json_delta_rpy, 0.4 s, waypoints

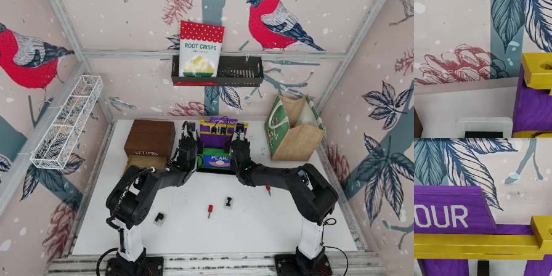R 485 -89 193, 99 -10 -14, -10 -99 1, 13. L 491 100 182, 98 -10 -19, -11 -99 -1, 23. Camera -128 72 919, 63 -3 -78, -2 -100 2

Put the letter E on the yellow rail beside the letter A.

{"left": {"position": {"x": 4.9, "y": -0.6, "z": 19.6}, "rotation": {"roll": -1.7, "pitch": -3.5, "yaw": 0.6}, "grip": 0.00}}
